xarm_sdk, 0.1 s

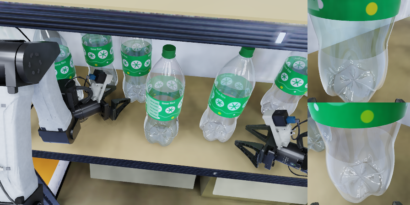R 286 -211 61, 57 78 -25, 81 -59 -2, 70. L 411 165 55, 71 -69 -14, -70 -72 1, 78. Camera -93 26 549, 70 4 -72, 9 -100 3
right.set_servo_cartesian([286.0, -211.2, 61.0, -175.1, -75.4, 49.0])
right.set_gripper_position(646)
left.set_servo_cartesian([410.6, 165.5, 55.3, 174.4, -82.2, -38.5])
left.set_gripper_position(716)

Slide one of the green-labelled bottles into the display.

right.set_servo_cartesian([285.9, -211.0, 61.0, -175.1, -75.4, 49.0])
right.set_gripper_position(648)
left.set_servo_cartesian([417.7, 159.1, 51.4, 174.2, -82.3, -37.9])
